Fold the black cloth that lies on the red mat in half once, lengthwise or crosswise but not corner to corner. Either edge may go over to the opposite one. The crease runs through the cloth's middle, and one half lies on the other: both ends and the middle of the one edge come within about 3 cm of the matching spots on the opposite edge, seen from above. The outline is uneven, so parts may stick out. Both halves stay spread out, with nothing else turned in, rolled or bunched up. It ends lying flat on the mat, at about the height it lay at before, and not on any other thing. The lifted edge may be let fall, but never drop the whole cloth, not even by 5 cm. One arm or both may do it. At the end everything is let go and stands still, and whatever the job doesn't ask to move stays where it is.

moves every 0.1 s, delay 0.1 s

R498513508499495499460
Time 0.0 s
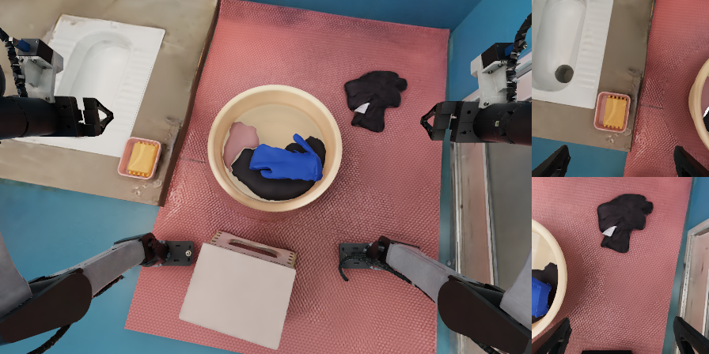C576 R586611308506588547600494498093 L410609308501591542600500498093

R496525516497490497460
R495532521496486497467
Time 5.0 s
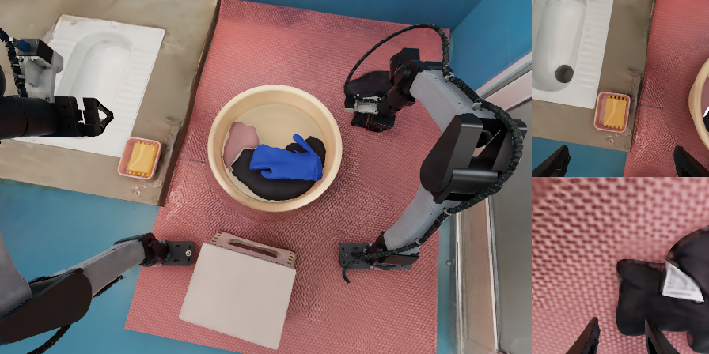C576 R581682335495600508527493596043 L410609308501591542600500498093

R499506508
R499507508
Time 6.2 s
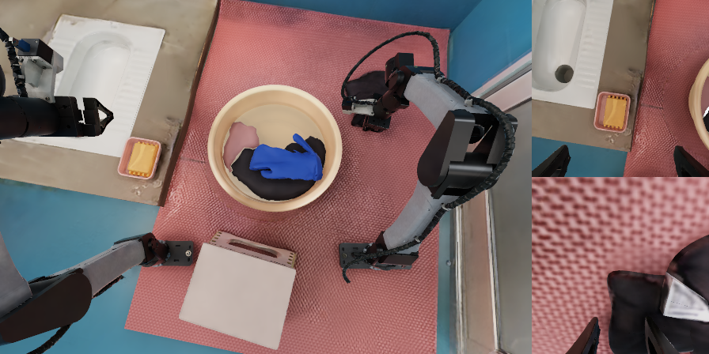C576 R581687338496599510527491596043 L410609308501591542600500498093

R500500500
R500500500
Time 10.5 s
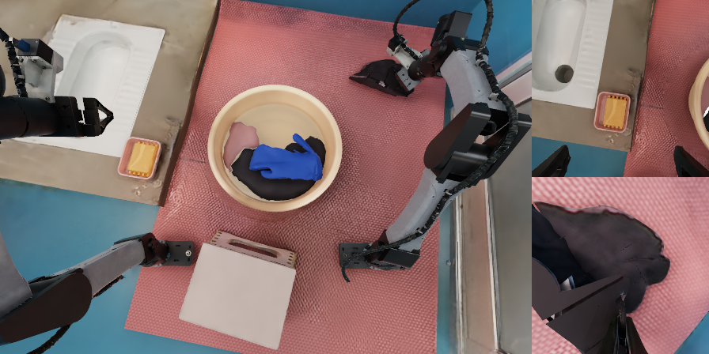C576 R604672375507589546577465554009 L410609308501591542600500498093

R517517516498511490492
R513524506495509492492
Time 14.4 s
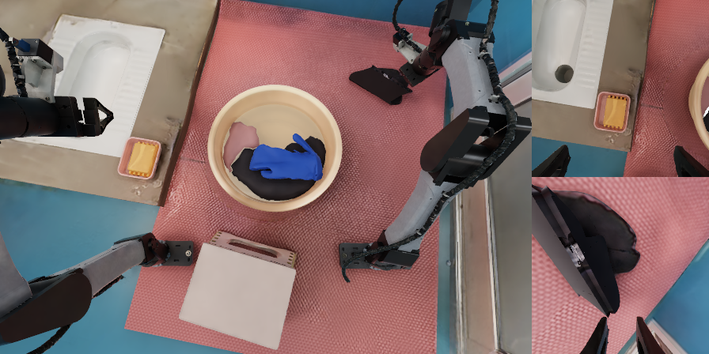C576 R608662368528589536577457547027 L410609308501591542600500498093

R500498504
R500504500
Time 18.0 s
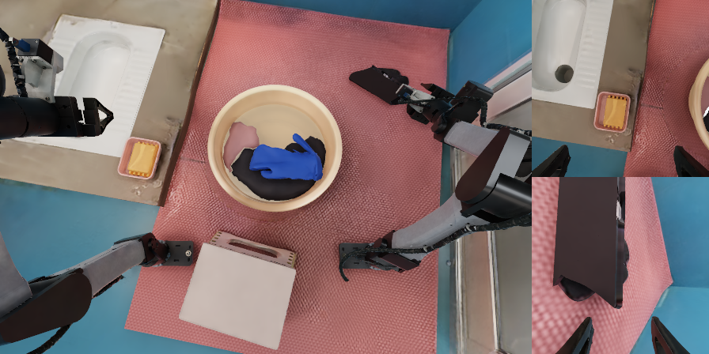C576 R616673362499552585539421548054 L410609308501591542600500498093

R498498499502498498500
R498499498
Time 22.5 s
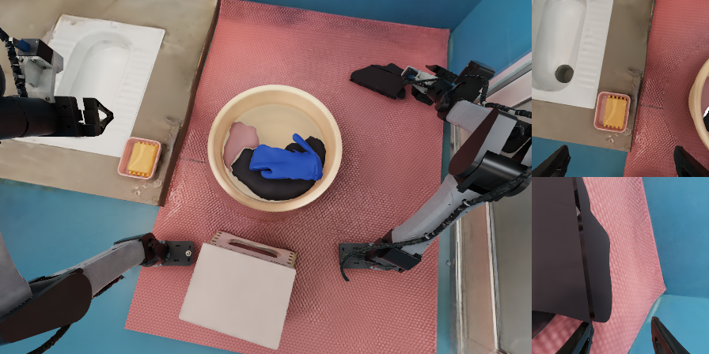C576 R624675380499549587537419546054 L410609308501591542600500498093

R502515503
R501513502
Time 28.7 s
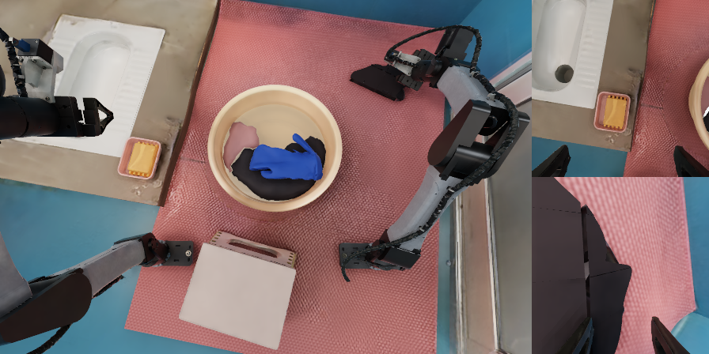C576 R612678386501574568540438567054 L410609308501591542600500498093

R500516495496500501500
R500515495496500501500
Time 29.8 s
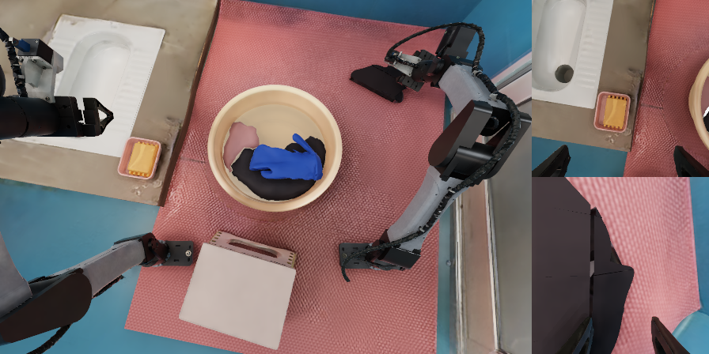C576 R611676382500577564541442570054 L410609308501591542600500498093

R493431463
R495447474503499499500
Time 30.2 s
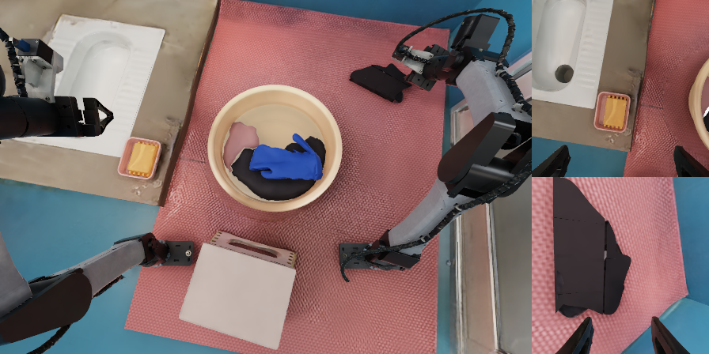C576 R608662374500578563542443571054 L410609308501591542600500498093

R500481494
R501479495503499499500
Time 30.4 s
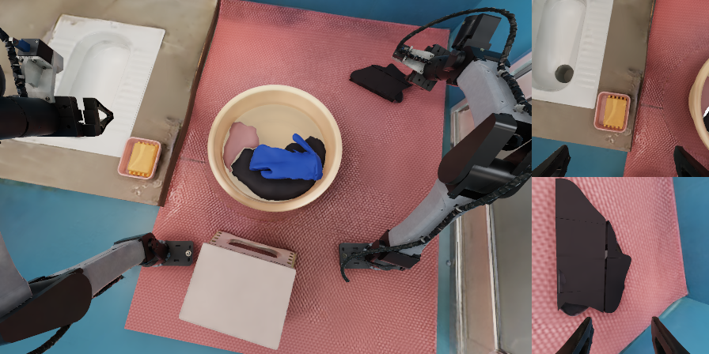C576 R608663373500578562542443571054 L410609308501591542600500498093

R501477497504499499500
R501476498504499499500
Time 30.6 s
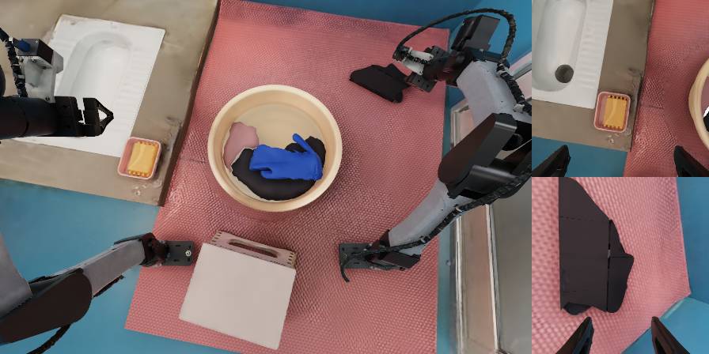C576 R608663372500579562542444571054 L410609308501591542600500498093

R500478499504499499500
R499486500503499500500
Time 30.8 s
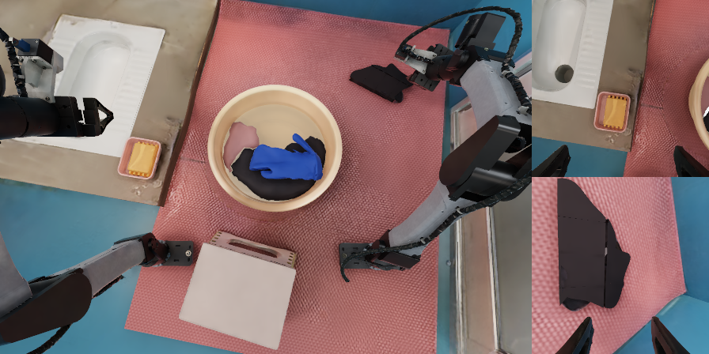C576 R609659372500577563542442570054 L410609308501591542600500498093

R498496501
R499503501
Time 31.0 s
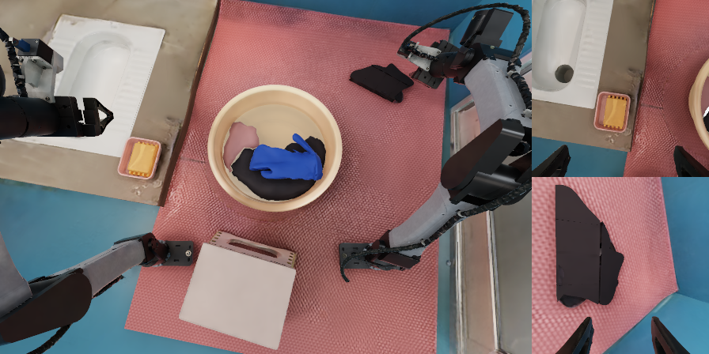C576 R609656372500576565541441569054 L410609308501591542600500498093

R500504501
R500504501
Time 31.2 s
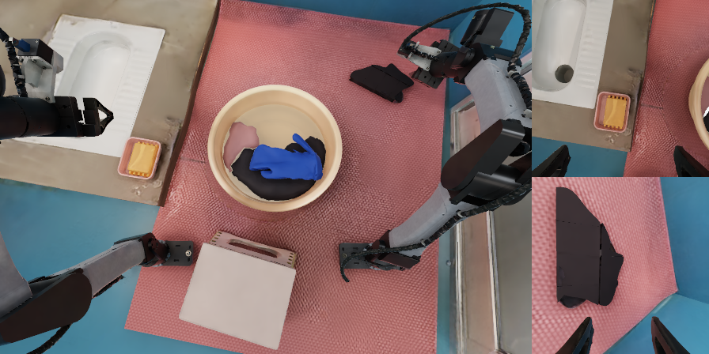C576 R608656372500576565541441569054 L410609308501591542600500498093

R500504501
R500504501
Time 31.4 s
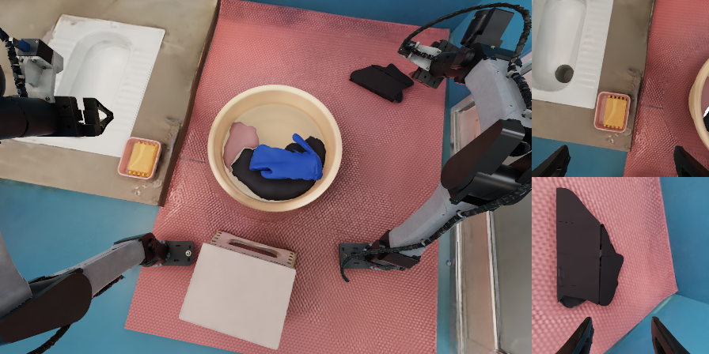C576 R608656372500576565541441569054 L410609308501591542600500498093

R500504501
R500504500
R500504501
R500503501
R500503501
R501503500
R501503500
R500503500
R500503500
R500503500
R500503500
R500503500
R500502500
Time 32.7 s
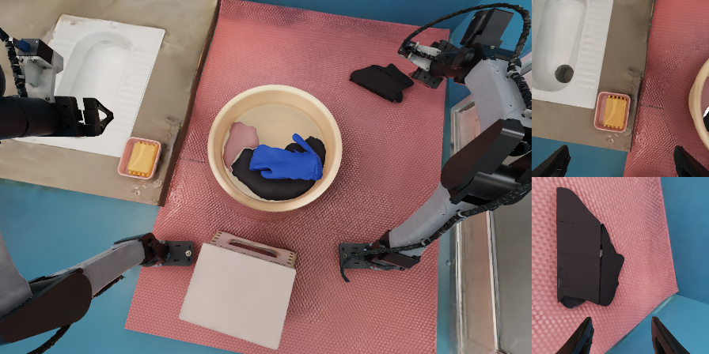C576 R608657372500576565541441569054 L410609308501591542600500498093

hold
hold
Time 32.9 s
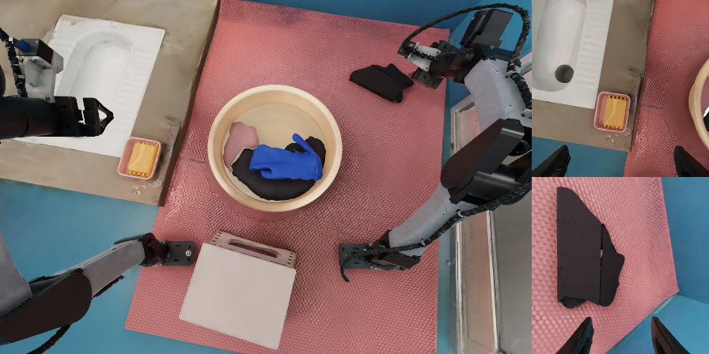C576 R608657372500576565541441570054 L410609308501591542600500498093

hold
hold
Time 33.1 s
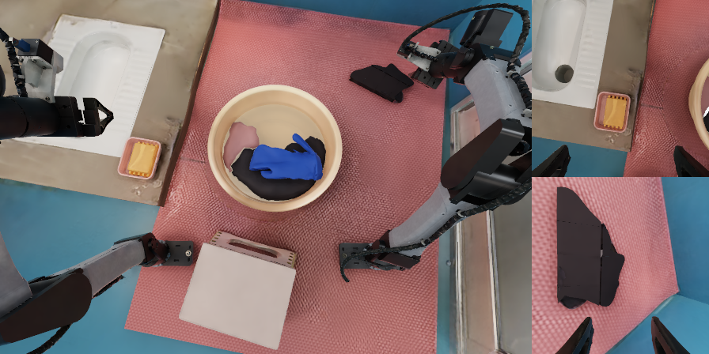C576 R608657372500576565541441570054 L410609308501591542600500498093

hold
hold
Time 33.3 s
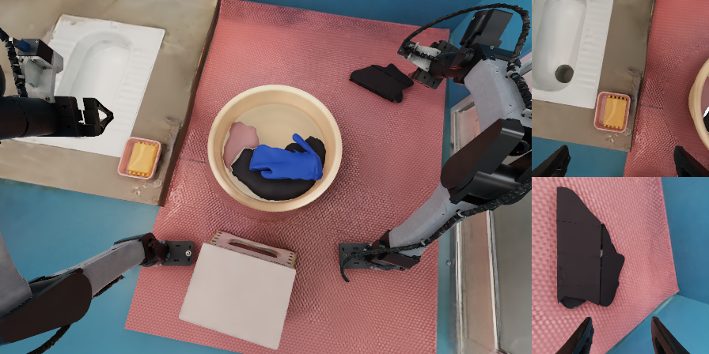C576 R608657372500576565541441570054 L410609308501591542600500498093

hold
hold
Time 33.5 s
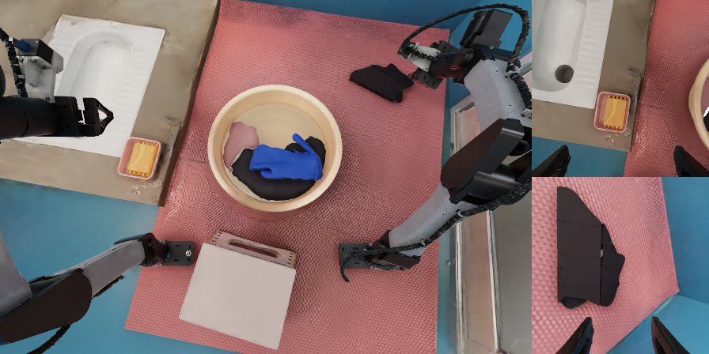C576 R608657372500576565541441570054 L410609308501591542600500498093

done
